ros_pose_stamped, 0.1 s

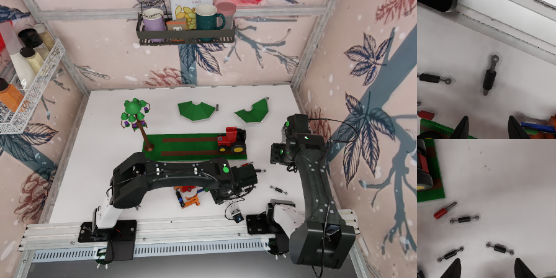R 197 -335 163, 34 -6 -94, -18 -98 -1, 53. L 101 -132 73, 14 -13 -98, -34 92 -17, 40. Camera -193 -48 893, 55 -3 -83, -4 -100 0
right_pose: {position: {x: 0.1969, y: -0.3348, z: 0.1634}, orientation: {x: 0.980, y: -0.089, z: 0.176, w: 0.013}}
right_gripper: {position: 0.0531}
left_pose: {position: {x: 0.1009, y: -0.1322, z: 0.0732}, orientation: {x: -0.180, y: 0.979, z: -0.076, w: 0.057}}
left_gripper: {position: 0.0400}

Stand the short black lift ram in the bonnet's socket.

right_pose: {position: {x: 0.1968, y: -0.3347, z: 0.1634}, orientation: {x: 0.980, y: -0.089, z: 0.176, w: 0.012}}
right_gripper: {position: 0.0532}
left_pose: {position: {x: 0.0966, y: -0.1443, z: 0.0592}, orientation: {x: -0.081, y: 0.992, z: -0.036, w: 0.090}}
left_gripper: {position: 0.0348}
